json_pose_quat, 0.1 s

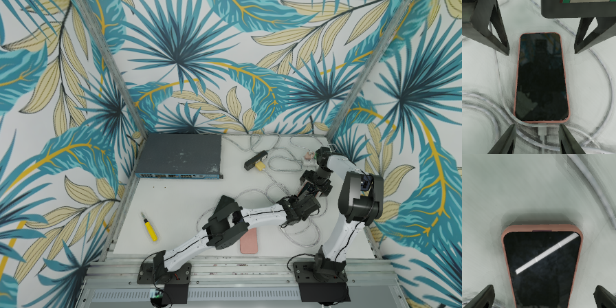R 351 -360 43, -2 1 -100, -65 -76 1, 93. L 271 -283 54, 57 -48 -67, -66 -75 -2, 40. Camera -106 59 897, 62 -2 -78, -1 -100 1
{"right": {"position": [0.351, -0.360, 0.043], "rotation": [0.001, -0.938, 0.347, 0.011], "gripper": 0.093}, "left": {"position": [0.271, -0.283, 0.054], "rotation": [0.136, 0.854, -0.324, 0.385], "gripper": 0.040}}

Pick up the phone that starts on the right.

{"right": {"position": [0.355, -0.361, 0.020], "rotation": [0.000, -0.938, 0.346, 0.008]}, "left": {"position": [0.270, -0.285, 0.053], "rotation": [0.136, 0.853, -0.324, 0.385]}}
